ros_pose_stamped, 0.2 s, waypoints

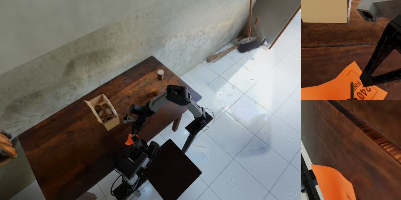R 237 106 12, -25 77 -59, 21 -55 -81, 0. L 195 133 29, 92 -7 -39, -7 -100 1, 2. Camera -175 300 1147, 41 -35 -84, -65 -76 0
right_pose: {position: {x: 0.2373, y: 0.1062, z: 0.0118}, orientation: {x: -0.878, y: -0.151, z: 0.066, w: 0.450}}
right_gripper: {position: 0.0000}
left_pose: {position: {x: 0.1950, y: 0.1326, z: 0.0287}, orientation: {x: 0.834, y: -0.024, z: 0.551, w: 0.025}}
left_gripper: {position: 0.0016}

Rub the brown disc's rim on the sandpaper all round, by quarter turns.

right_pose: {position: {x: 0.2344, y: 0.1004, z: 0.0002}, orientation: {x: -0.889, y: -0.141, z: 0.074, w: 0.429}}
left_pose: {position: {x: 0.1924, y: 0.1378, z: 0.0457}, orientation: {x: 0.828, y: -0.001, z: 0.558, w: 0.057}}
left_gripper: {position: 0.0000}
